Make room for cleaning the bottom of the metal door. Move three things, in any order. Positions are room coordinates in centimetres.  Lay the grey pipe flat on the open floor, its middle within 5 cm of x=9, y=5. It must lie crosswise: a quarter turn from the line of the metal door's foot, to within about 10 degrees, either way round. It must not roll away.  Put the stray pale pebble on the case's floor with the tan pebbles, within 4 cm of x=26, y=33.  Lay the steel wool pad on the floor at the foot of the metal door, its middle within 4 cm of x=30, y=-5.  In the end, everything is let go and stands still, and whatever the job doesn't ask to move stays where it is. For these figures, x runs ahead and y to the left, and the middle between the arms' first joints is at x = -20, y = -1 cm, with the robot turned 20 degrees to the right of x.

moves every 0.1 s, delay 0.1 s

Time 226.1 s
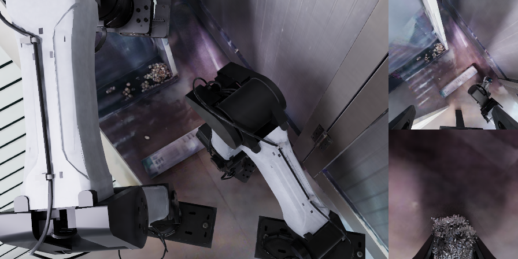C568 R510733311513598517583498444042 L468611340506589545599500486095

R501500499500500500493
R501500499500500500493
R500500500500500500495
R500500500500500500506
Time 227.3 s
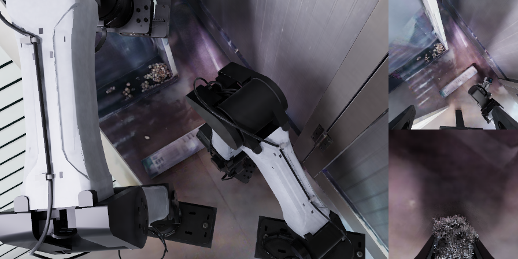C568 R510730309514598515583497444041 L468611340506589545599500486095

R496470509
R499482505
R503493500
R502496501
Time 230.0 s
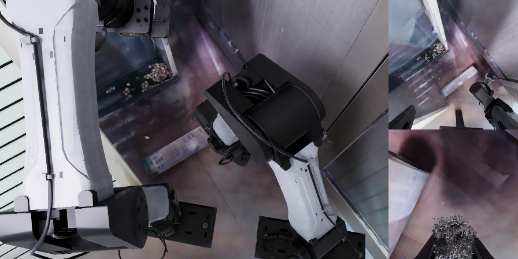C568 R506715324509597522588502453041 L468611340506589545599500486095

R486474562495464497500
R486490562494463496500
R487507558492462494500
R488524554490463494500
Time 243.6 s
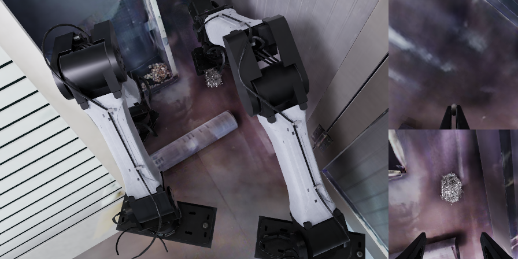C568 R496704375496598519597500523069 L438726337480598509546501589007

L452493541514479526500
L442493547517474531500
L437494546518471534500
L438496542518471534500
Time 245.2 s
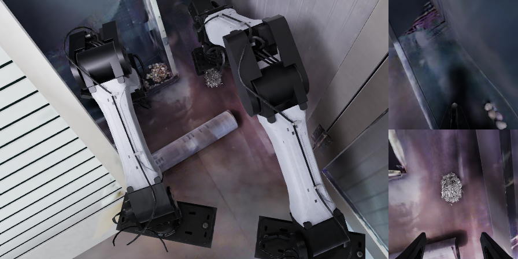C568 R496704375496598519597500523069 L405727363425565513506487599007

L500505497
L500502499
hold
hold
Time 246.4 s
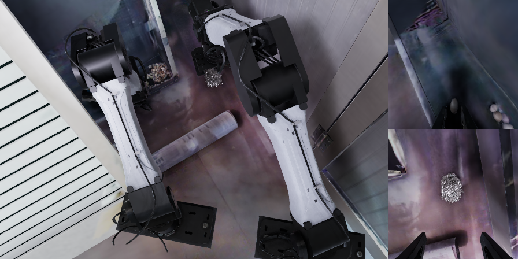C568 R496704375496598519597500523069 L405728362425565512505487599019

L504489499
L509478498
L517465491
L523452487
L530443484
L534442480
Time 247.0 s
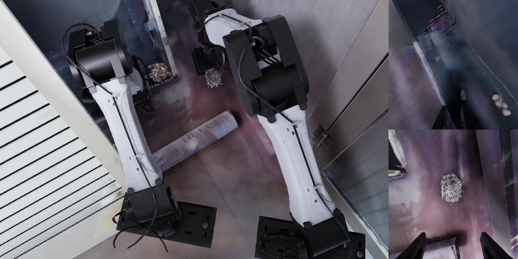C568 R496704375496598519597500523069 L411719357425565512505488599019

L529453478
L523464479
L513479486
L507489489
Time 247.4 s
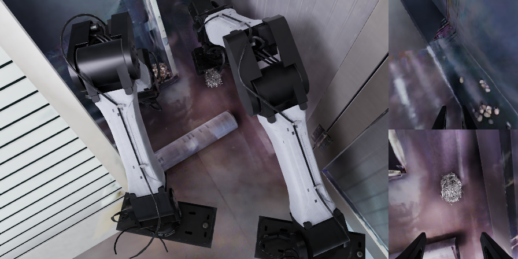C568 R496704375496598519597500523069 L419707352425565513505486599019

L504493494
L504493496
L503493497
L503492498
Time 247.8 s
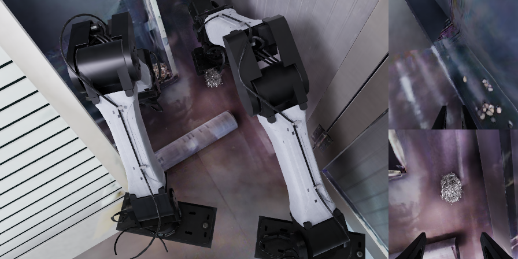C568 R496704375496598519597500523069 L419707351425565512504487599019

L503493499
L502494500
L501497500
hold
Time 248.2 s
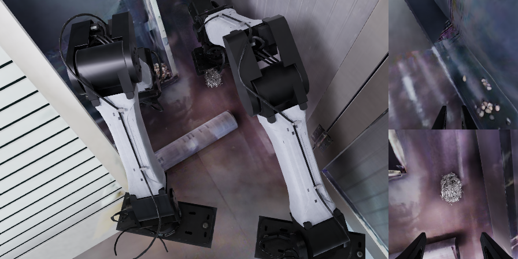C568 R496704375496598519597500523069 L420705351425565512504486599019

hold
hold
hold
hold
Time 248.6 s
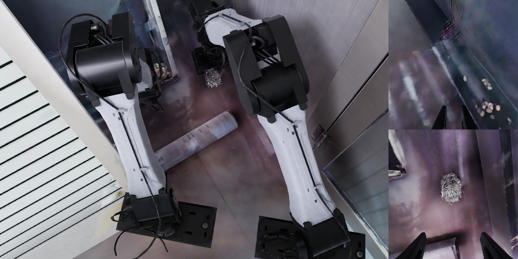C568 R496704375496598519597500523069 L420705350425565512504487599019

hold
hold
hold
hold
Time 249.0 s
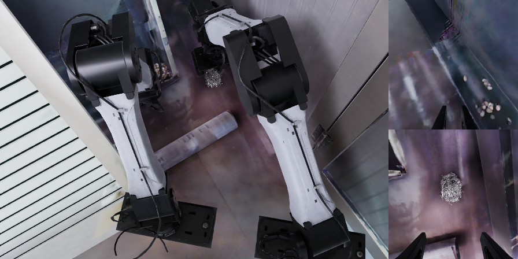C568 R496704375496598519597500523069 L420705350425565512504487599019

hold
hold
hold
hold
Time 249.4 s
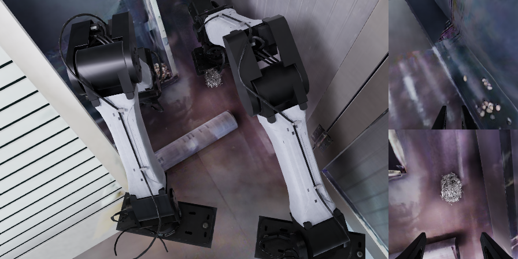C568 R496704375496598519597500523069 L420705350425565512504487599019

hold
hold
hold
hold
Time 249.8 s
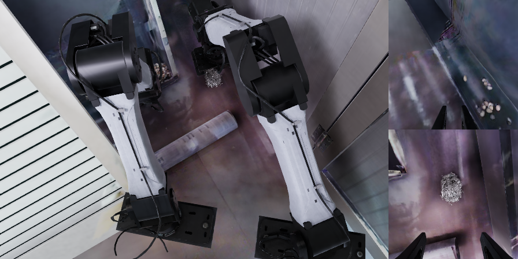C568 R496704375496598519597500523069 L420705350425565512504487599019

done
